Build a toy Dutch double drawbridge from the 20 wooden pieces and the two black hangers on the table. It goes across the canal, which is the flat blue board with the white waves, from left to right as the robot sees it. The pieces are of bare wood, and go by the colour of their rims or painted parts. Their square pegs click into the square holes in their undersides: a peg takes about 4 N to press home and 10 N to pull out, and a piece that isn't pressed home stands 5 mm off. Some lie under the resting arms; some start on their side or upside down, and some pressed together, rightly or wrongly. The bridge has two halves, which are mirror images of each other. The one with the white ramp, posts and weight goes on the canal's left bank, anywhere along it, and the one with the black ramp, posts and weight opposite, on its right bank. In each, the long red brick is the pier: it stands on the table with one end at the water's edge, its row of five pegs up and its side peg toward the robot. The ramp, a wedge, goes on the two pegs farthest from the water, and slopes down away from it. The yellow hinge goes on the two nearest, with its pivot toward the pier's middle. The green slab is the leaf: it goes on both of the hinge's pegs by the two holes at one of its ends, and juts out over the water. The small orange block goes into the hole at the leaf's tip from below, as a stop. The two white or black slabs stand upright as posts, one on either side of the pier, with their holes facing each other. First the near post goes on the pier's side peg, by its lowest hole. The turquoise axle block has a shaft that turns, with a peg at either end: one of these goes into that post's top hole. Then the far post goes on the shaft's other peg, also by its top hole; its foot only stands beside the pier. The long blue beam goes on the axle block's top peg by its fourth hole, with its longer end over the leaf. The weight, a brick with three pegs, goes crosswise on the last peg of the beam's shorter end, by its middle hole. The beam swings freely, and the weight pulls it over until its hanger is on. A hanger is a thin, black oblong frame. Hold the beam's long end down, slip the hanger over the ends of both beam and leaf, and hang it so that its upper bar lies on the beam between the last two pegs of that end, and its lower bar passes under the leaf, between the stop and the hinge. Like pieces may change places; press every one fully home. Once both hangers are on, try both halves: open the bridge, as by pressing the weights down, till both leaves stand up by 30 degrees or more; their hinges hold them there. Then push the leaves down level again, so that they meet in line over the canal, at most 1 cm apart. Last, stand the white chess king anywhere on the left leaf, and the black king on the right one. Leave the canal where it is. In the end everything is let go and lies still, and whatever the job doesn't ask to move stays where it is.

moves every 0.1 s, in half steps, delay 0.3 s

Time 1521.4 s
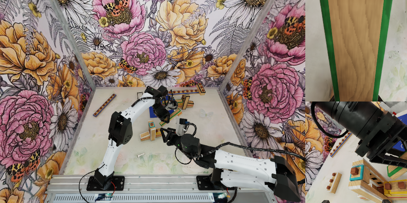C550 R518667336446528580574560529054 L527688360539591483538468414031

R506580477506530500500 L458524486518518544490
R514606466507524490500 L460526486517518542490
R521614459511520486500 L462526484517518542490
R531596463514518489500 L463538489513512535490
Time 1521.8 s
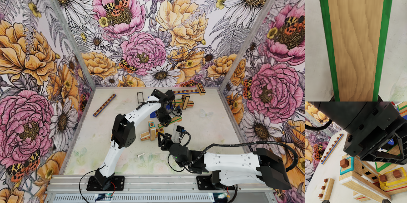C550 R516678332458529586579559519054 L524690358520598492532486406031

R535574468517518492500 L465548490507508530490
R525528486514516503500 L466542494503502523490
R516498499513516510500 L476522501504500516490
R510482507510514513500 L482508504504498510490
